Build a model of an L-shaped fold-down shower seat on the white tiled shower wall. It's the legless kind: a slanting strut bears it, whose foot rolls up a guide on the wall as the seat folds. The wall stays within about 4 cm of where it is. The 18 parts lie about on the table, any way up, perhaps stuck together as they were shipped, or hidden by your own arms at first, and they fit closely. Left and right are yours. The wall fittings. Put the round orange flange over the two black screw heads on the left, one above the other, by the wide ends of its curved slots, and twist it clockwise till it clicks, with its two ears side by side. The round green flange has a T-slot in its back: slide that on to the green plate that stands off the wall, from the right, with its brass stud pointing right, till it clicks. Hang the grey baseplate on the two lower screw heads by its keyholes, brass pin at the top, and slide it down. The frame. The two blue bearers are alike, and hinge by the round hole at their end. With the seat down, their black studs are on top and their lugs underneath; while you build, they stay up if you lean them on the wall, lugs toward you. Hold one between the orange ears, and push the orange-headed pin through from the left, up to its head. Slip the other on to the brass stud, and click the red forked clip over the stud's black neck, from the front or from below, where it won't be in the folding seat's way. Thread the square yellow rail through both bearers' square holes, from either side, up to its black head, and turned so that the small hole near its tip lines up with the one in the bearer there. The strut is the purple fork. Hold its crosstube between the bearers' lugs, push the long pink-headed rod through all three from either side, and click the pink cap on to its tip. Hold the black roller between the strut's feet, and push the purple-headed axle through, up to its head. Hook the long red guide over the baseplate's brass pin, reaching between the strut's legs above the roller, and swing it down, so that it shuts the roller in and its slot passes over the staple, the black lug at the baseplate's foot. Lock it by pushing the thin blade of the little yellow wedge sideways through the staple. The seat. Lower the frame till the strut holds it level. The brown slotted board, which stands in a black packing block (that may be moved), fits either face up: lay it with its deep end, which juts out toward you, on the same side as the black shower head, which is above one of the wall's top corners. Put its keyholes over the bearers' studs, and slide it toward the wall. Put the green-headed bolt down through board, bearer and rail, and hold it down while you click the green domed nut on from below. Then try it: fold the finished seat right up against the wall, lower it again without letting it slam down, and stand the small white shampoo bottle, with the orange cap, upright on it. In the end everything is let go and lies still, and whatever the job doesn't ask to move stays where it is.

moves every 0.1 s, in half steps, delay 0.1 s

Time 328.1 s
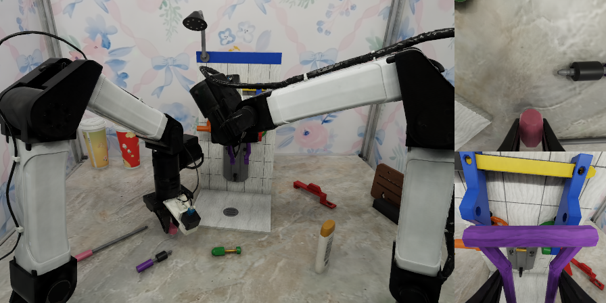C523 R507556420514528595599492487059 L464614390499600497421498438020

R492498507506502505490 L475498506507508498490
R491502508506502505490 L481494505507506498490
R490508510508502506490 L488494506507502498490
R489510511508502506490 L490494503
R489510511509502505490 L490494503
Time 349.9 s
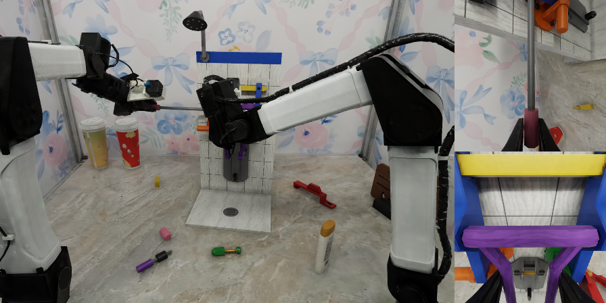C523 R506558431514522596599499486059 L449549440558551564493581441014

L505472491507508498490
L516478492506508499490
L519478492506506499490
L519478492506506499490
L516478492506504499490
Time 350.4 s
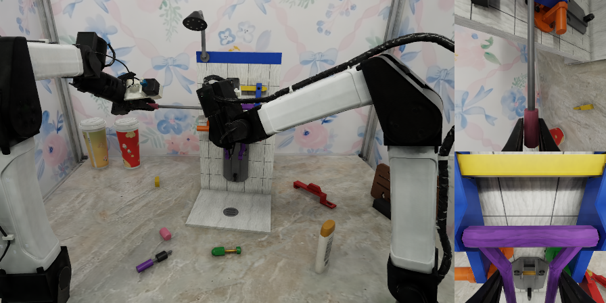C523 R506558431514522596599499486059 L450548440559550563493581442014

L509478495506504499490
L504480495
L504478495
L504480495
L502480497
L504480495
L502480497
L502480497
L501480496
L501486496
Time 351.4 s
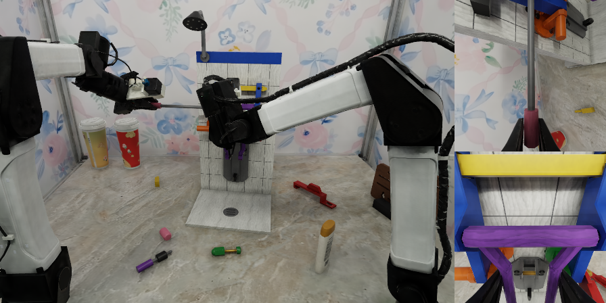C523 R506558431514522596599499486059 L451547439560549563492582443014

L501490496
L500496497
hold
hold
hold
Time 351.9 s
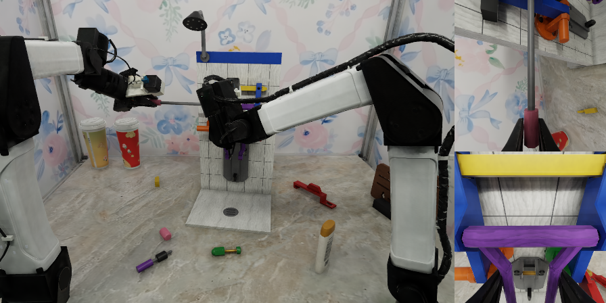C523 R506558431514522596599499486059 L451545439561548563492583444014

hold
hold
hold
hold
hold
L500500500499498502490
L503498500499496504490
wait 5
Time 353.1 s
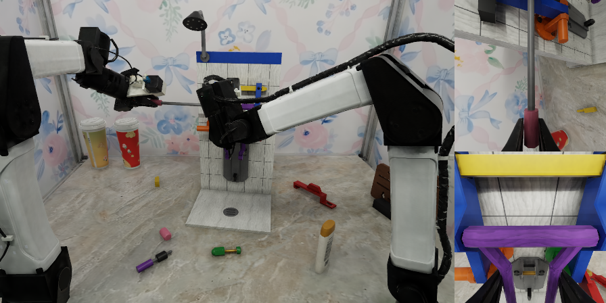C523 R506558431514522596599499486059 L451545439559550563491582444014

hold
hold
hold
hold
L500500500
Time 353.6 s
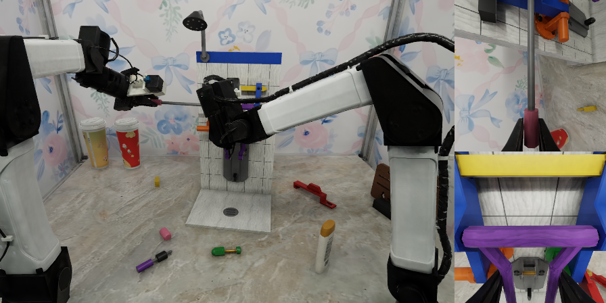C523 R506558431514522596599499486059 L451545439559550564491582444014

L503500500
L504500501
L506500499
L504500501
L506500499
L507500501
L507500501
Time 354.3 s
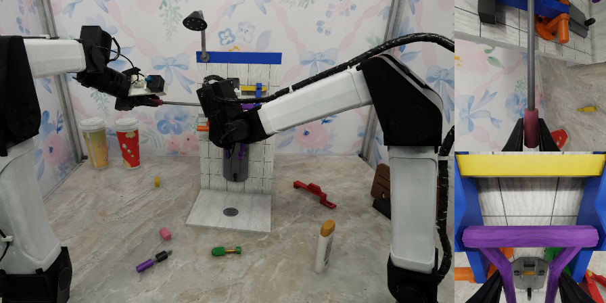C523 R506558431514522596599499486059 L452545439558550564491582444014

L507502501
L507502501
L507502501
L507502501
L504502501
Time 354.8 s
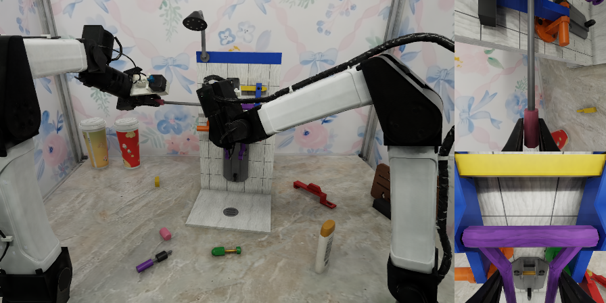C523 R506558431514522596599499486059 L453545438558550564491582444014

L503502502
hold
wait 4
L503504500
L503504500
hold
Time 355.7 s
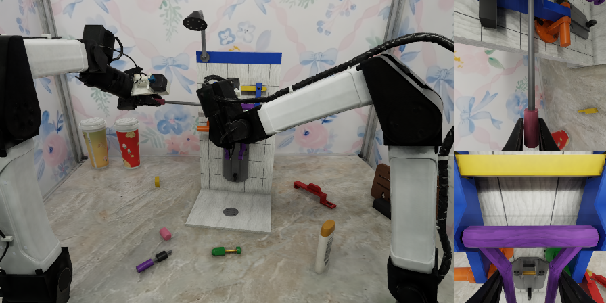C523 R506558431514522596599499485059 L454545439558550564491582444014

hold
hold
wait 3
L503500500
L506500499
L507500498
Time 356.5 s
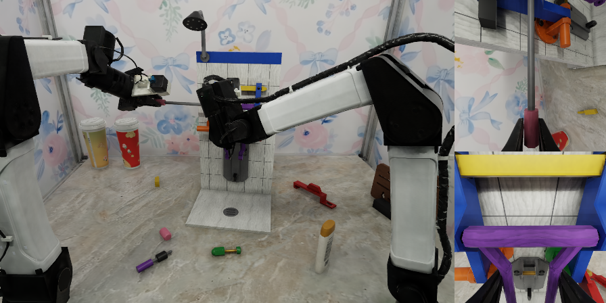C523 R506558431514522596599499485059 L454545439559550564491582444014

L507500498
L507500498
L507500498
L507500498
L510498497
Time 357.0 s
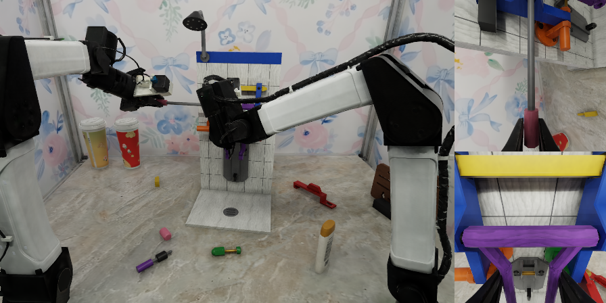C523 R506558431515522596599499485059 L455545439559550564492582444014

L511498499
L510498497
L510500497
L508500499
L510500500
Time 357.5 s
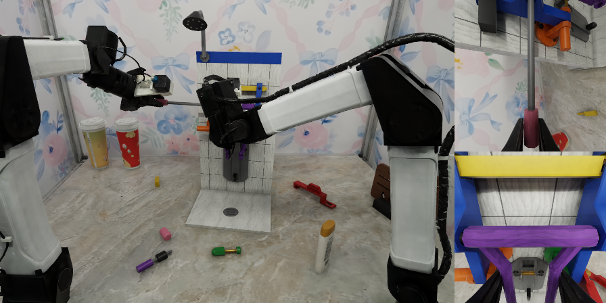C523 R506558431515522596599499485059 L455545438558550564492582444014

L510500500
L508500499
L508500499
L508500499
L508500499
L508500499
R498502499 L507500501
L508502499
R497502498 L508500499
L510500500
L511502499
L513502500
L514502498
L516502500
L516502500
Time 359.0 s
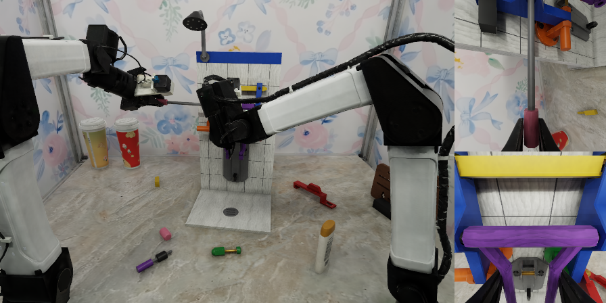C523 R506558431515522596599499485059 L455545438557550565491583444014

L516502500
L516504500
L516504500
L516504500
L516504500
L516504500
L516504500
L514504498
R500500497 L513504500
L513502500
R500500497 L513502500
R498502496 L513502500
R497502495 L513502500
R497500495 L511502499
R498502496 L511502499
R498500496 L511502499
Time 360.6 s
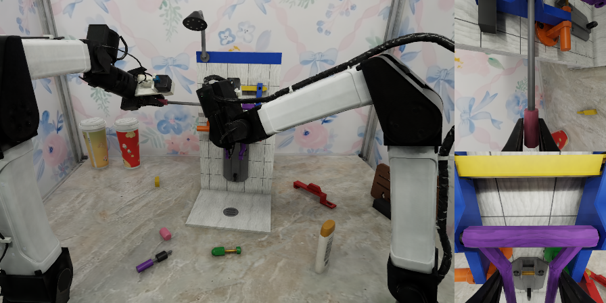C523 R506558431515522596599500485059 L456545438557550565491582444014

R498500496 L511502499
R498500496 L511502499
R498502496 L511502499
R498500496 L508502499
L506502499
hold
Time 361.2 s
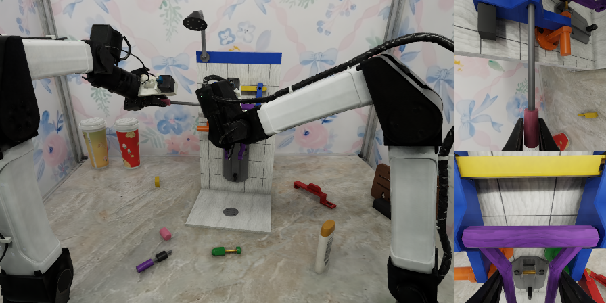C523 R505558430515522596599500485059 L458545438558550565491583444014

L494502501
L494502501
L493502499
L494500501
hold
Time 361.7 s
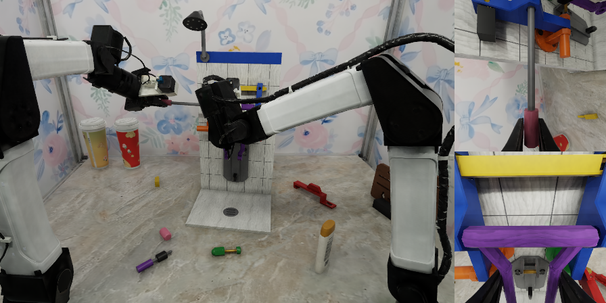C523 R505558430515522596599500485059 L458545438558550564491582444014

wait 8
L505498497
L511498496501502498490
L515498497
L515498497
L521498496
L525498497
L529498495
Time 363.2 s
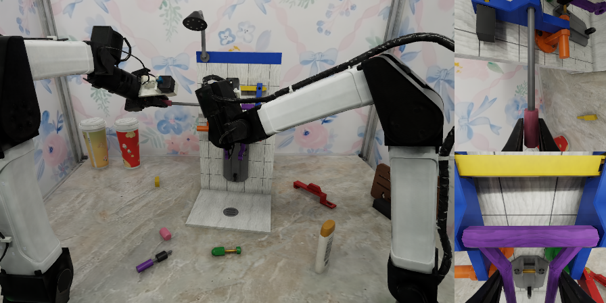C523 R506558430515522596599499485059 L459545438559550563491582444014

L532498495
L529500495
L529500495
L529498495
R496502502 L532498495
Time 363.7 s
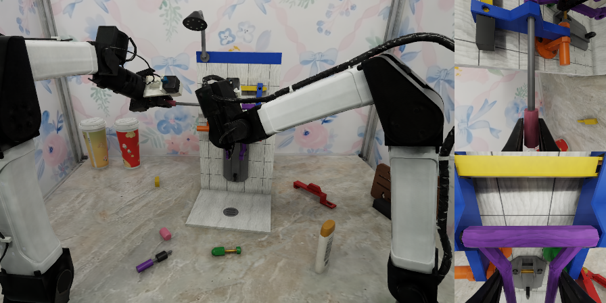C523 R506558430516522596599499484059 L462545438559550563491582443014

R496502502 L535498494
R497502500 L500500500500500500490
R497502500
R497502500
L506500499
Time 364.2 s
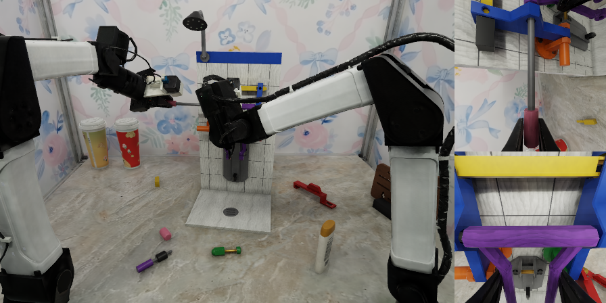C523 R506558430515522596599499485059 L462546437559550563492582443014

L506500499
L504500501
hold
R500502500501502498528
R500502500501502498528
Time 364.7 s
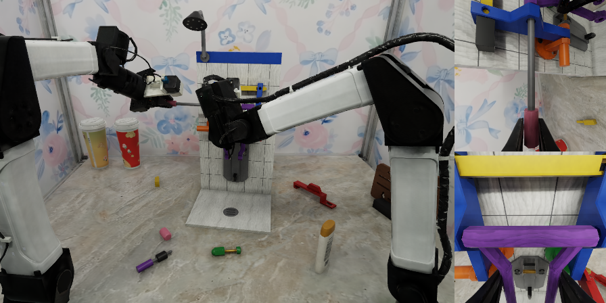C523 R505558430514522596599500485067 L462545437560550563492582443014

R500500500501502498518
hold
hold
hold
hold
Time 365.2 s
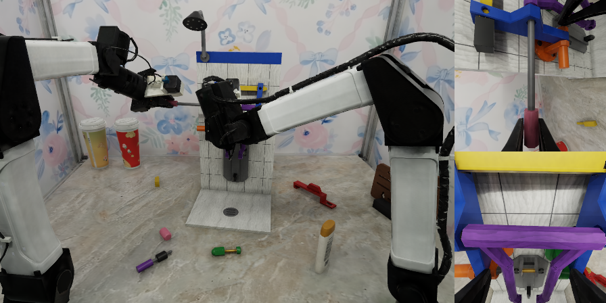C523 R506558430514522596599499486085 L462545437560550562491582443014

hold
hold
R500496500
R500494500
R500494500
R498496499 L496500502
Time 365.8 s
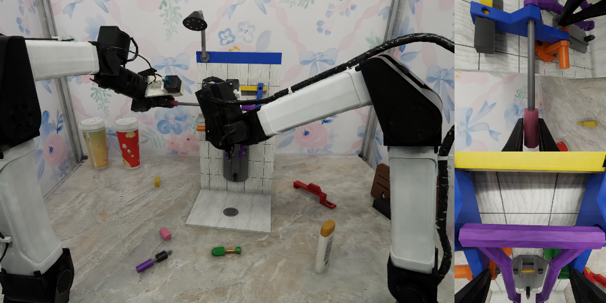C523 R506558430515522596599499484085 L463545437560550563491582443014

R498496499 L496500502
L496500502
hold
hold
hold
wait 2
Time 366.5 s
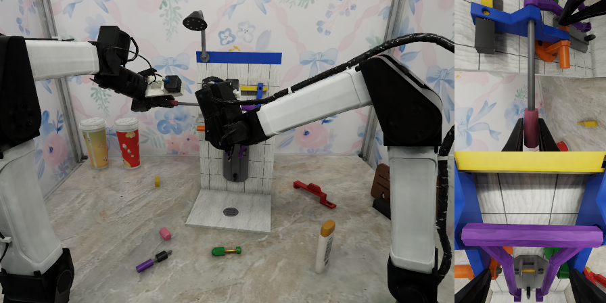C523 R506558430515522596599499485085 L463545437560550563491582443014

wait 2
R497494485
R494492472
R493490464
R498490470499500502500
R507486475
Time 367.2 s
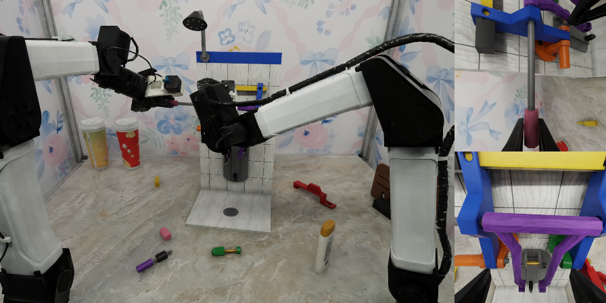C523 R503559426514522597599497487085 L462545437560550563491582443014

R512482479
R511478476
R510476475
R510478475
R510480477
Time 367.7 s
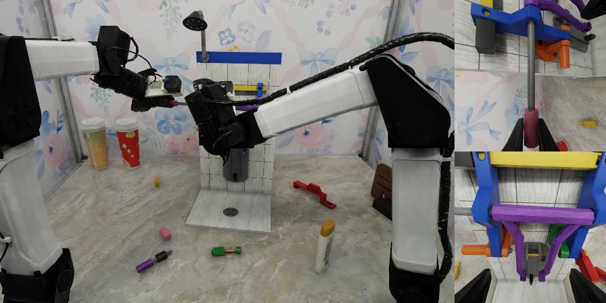C523 R502558422514523596599497486085 L462545437560550563491582443014

R512482481
R513482487
R513482493
R512482494
R512482494
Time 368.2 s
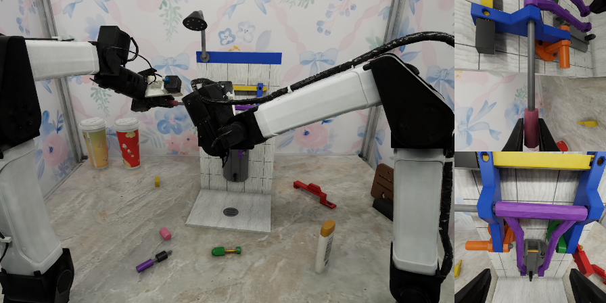C523 R502558421514523596599497486085 L462545437560550563491582443014

R512482494
R511484496
R507490498
hold
R500506500
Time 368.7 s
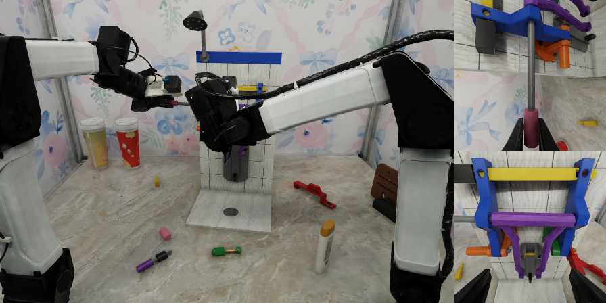C523 R504555420515522596599499485085 L462545437560550563491582443014

R500506500
R499506502
R499504502
R499504502
R499504502
R499504502
R499504502
R499504502
R499504502
R499504502
R499504502
R500504500
R500504500
R499504502
R499504502
R500504500
R484526485494490498466 L503500500
R469546468487480497466 L507500498500498500490
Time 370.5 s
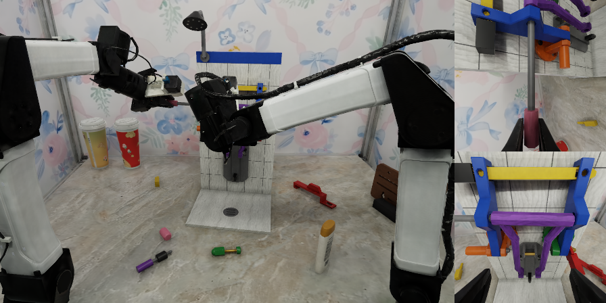C523 R504555420515522596599499485069 L462545437560550563491582443014

R461558459484476495482 L507498498
R454566451479472494500 L510498497502496501490
R453568450478470496500 L511498496502496501490
R457566454478472496500 L511498496
R457572451475470496500 L514498496502496501490
